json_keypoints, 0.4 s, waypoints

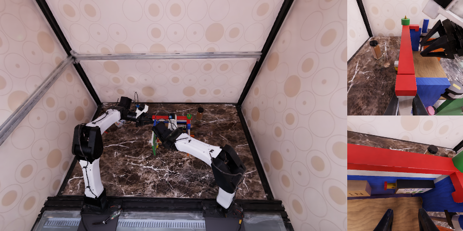R 363 -77 176, 78 -24 -58, -11 -96 25, 34. L 423 74 192, -1 -96 -27, -100 2 0, 20. Camera -121 -72 885, 64 2 -77, 2 -100 -1
{"right": {"points": [269.3, -48.3, 245.7, 366.0, -50.9, 169.7, 360.2, -102.8, 183.2]}, "left": {"points": [424.4, 189.1, 223.8, 402.7, 73.8, 191.7, 442.6, 73.2, 191.8]}}

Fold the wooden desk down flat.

{"right": {"points": [261.4, -58.9, 254.4, 362.9, -60.6, 184.8, 366.9, -106.8, 213.1]}, "left": {"points": [424.4, 189.4, 223.8, 412.8, 73.9, 191.7, 432.8, 73.6, 191.7]}}
